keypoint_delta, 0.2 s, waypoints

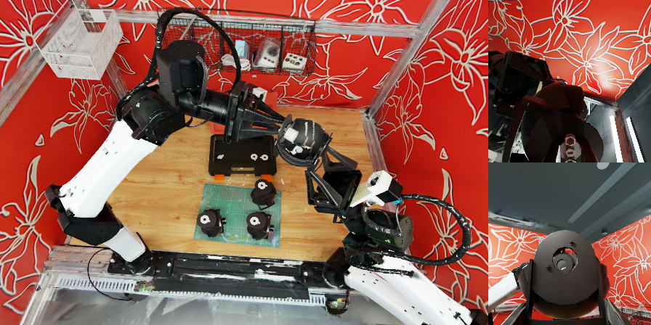R 148 401 257, -61 -70 37, 53 -1 85, 59. L 69 356 307, 96 7 -28, 16 -94 29, 17. Camera 897, 2 84 54, 100 -2 0

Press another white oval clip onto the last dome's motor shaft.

R499500500506501509494501490 L473502517501489503496511495
